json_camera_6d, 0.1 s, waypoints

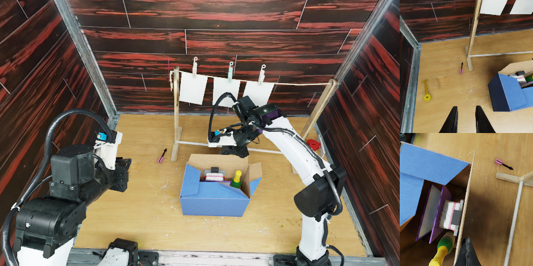R 85 77 775, -55 56 62, -14 -79 60, 0. L -210 80 581, 17 -26 95, 98 16 -14, 23. Camera 893, 0 -63 -78
{"right": {"position": [0.085, 0.077, 0.775], "rotation": [-0.827, -0.241, -0.509, -0.136, -0.792, 0.595], "gripper": 0.000}, "left": {"position": [-0.210, 0.080, 0.581], "rotation": [0.116, -0.952, -0.283, 0.978, 0.159, -0.136], "gripper": 0.023}}

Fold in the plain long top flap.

{"right": {"position": [0.078, 0.123, 0.769], "rotation": [-0.823, -0.271, -0.499, -0.098, -0.798, 0.595], "gripper": 0.000}, "left": {"position": [-0.209, 0.080, 0.581], "rotation": [0.123, -0.954, -0.274, 0.976, 0.166, -0.139], "gripper": 0.024}}
